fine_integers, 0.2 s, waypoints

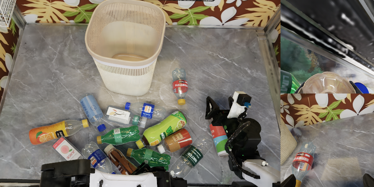R 325 -263 118, 95 19 -24, 12 -95 -28, 86. L 70 40 36, 28 30 -91, -67 74 3, 56. Camera -20 20 912, 42 0 -91, 2 -100 1
32532,-26266,11766,-22608,1049,-17194,8630,6983,4007,3642,-9759,25698,2524,5617

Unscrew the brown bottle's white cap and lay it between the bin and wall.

30060,-21283,13380,-20298,723,-14170,8558,7769,3994,9683,-13521,23487,493,1554
